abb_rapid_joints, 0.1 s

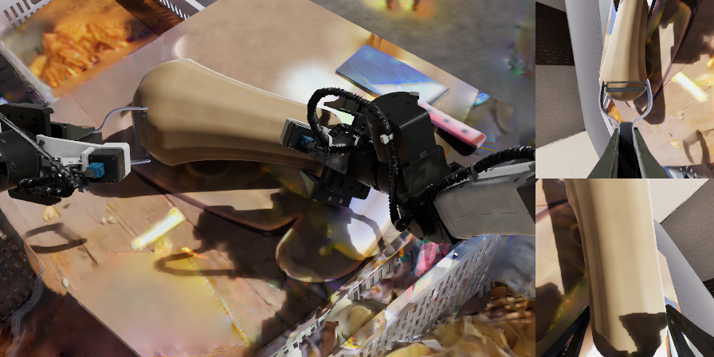R joints 26 139 86 32 -11 -44, 560 -8 43, 74 56 -37, 65 -47 60, 94. L joints 3 103 80 -19 27 103, 497 262 183, 68 -42 -61, -60 17 -78, 17. Camera 17 2 702, 60 8 -80, -6 -99 -15
T_ROB_R: MoveAbsJ [25.6,139.5,85.8,31.5,-10.6,-44.3], vmax, fine, tool0;
T_ROB_R: g_MoveTo 94.0;
T_ROB_L: MoveAbsJ [3.2,103.4,79.7,-19.3,27.3,103.1], vmax, fine, tool0;
T_ROB_L: g_MoveTo 17.3;

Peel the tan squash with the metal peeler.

T_ROB_R: MoveAbsJ [25.9,139.5,85.0,32.5,-8.7,-44.2], vmax, fine, tool0;
T_ROB_R: g_MoveTo 53.4;
T_ROB_L: MoveAbsJ [2.5,102.5,76.2,-15.2,28.4,103.5], vmax, fine, tool0;
T_ROB_L: g_MoveTo 0.0;
